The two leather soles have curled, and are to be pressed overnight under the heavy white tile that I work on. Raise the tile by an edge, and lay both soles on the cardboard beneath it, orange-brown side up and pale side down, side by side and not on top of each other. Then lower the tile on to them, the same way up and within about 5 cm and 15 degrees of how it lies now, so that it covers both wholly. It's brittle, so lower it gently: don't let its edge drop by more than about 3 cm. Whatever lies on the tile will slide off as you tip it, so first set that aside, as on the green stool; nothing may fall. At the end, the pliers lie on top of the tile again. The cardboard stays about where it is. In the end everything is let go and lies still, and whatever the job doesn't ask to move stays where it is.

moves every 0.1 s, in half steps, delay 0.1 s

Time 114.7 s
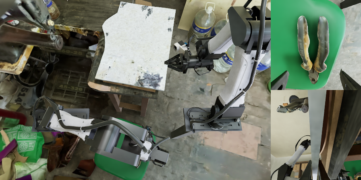C570 R532675347400507497507599492010 L507736254500600499597500474091

R496510486511498501490
R495510484509498500490
R495510484507498499490
R497510485507498499490
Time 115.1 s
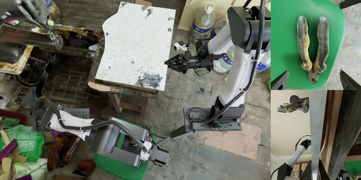C570 R532676347400506498506600492010 L507736254500600499597500474091

R497508485507496499490
R496508486507496499490
R496508486510496498490
R496510486510498498490
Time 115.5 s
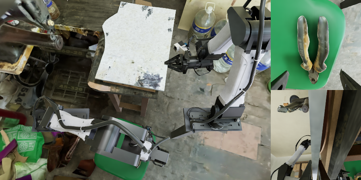C570 R532675347400506497506599492010 L507736254500600499597500474091

R496510486510498498490
R496510486507498499490
R496508486507498499490
R496508486508496497490
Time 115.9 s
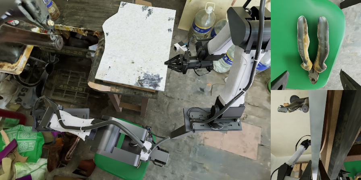C570 R532676346400506497506600492010 L507736254500600499597500474091

R496508486508496497490
R497508489510498498490
R497508489510498498490
R495508488507498499490
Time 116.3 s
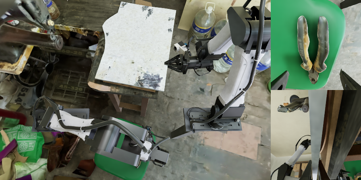C570 R532675346400506497506600492010 L507736254500600499597500474091

R497508489508498497490
R497508489508498497490
R497508489508498497490
R497508489508498497490
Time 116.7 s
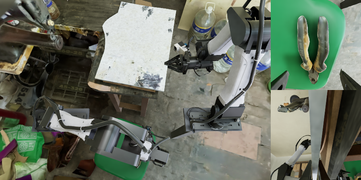C570 R532676346400506497506600492010 L507736254500600499597500474091

R497510489508496497514 L497514501
R497512489508498497513 L496526500
R495508493507498499537 L493542501
R498504495496500503528 L494548499
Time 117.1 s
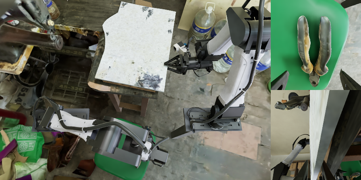C570 R531677346400507496507600502037 L506740255499600500597501474091

R502504492486500502513 L498542499
R502504492484500501500 L499532497
R501504498488502501500 L502516496
R502506505 L505506496
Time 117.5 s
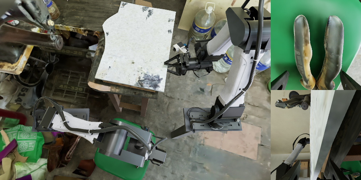C570 R531676345400507496507600501049 L505746255499600500597501474091

R502506501488502501500 L505500496
R501506494485500499500 L505500496
R501504494489500499500
hold
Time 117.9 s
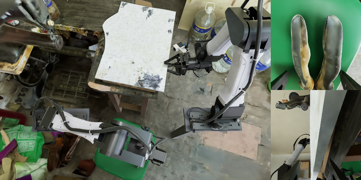C570 R531677344400506496507600495049 L506746255499600500597501474091

R502500505
R502500505
R502500505
R502500505507500499500
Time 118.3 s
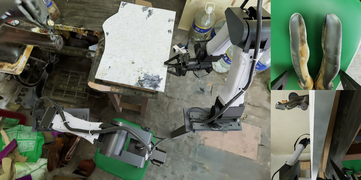C570 R531677344400506496507600495049 L506746254499600499597500474091

hold
hold
hold
hold
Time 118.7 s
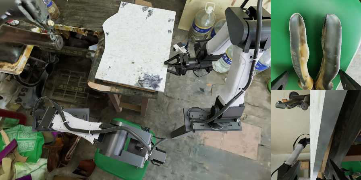C570 R531677345400506496507600498049 L506746254500600500597500474091

R513504509498506499500 L497500501500500500460
R526504518497512496500 L497500501500500500460
R557508537498526495500 L497500501500500500460
R580512549497534492500 L497500501499500502460
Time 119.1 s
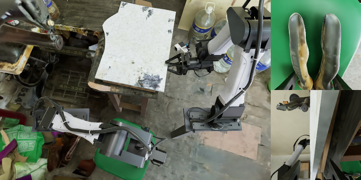C570 R535677348400507502507600499049 L506746254500600499597500475062

R597514547493540492500 L497486501499500502460
R601516540491540491500 L497472501500500500460
R586516529493534492500 L500446500
R570514521495528493500 L500422500
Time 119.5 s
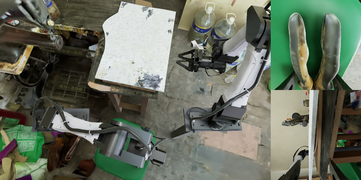C570 R552679357404511525510599495049 L504746255498600500597502475062

R539510507494516495500 L515380501501498494490
R515508497492508498500 L533348502502498488490
R502506492492502498500 L532326517509496482490
R498504490491502500500 L524320533516492482490
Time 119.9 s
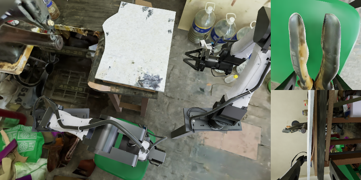C570 R556680359406513531512599495049 L502728257496600503597505475062

R498502490494502499500 L508324549521488482490
R498502490493502501500 L505326559524486481490
R499500493 L503330572524482481490
L503332581523478483490
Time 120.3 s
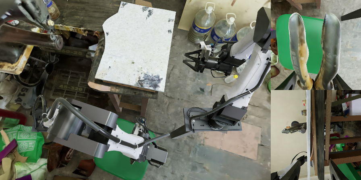C570 R556681358406514531511599491049 L499701263498599514598505480062

L502342596520468483490
R502496501 L502350607518462482490
R501496503 L509364620511450483490
R501494503 L517370631505440482490
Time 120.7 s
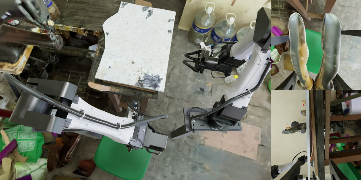C570 R556681357406514531511599491049 L494680279493597522600507499062

R502494501 L520388644499430481490
R502496501 L514402650496426482490
L509418654490422484490
L508428653487420482490
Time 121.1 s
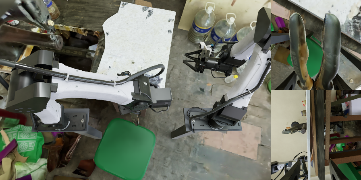C570 R556681357406514532512599491049 L494667304487598517591505540062

L507448655484422483490
L501466652481424485490
L502494639480434487490
R500498504 L506512627482442484490
